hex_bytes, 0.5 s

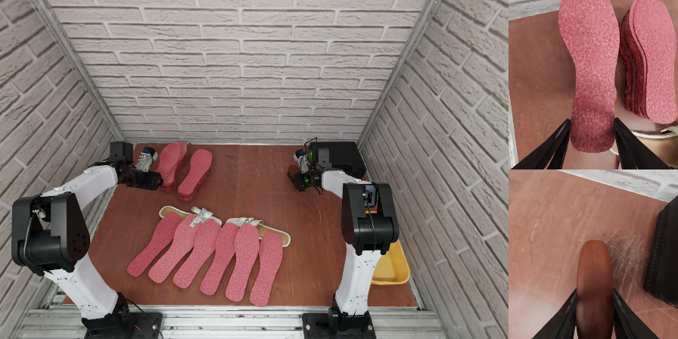R 197 752 563, -23 79 57, 93 0 37, 43. L -384 704 511, 11 86 50, 97 1 -23, 56. Camera 802, 1 78 63, 100 -1 0

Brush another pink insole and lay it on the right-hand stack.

800800800800800800B228B9B7B86961080AAD581F
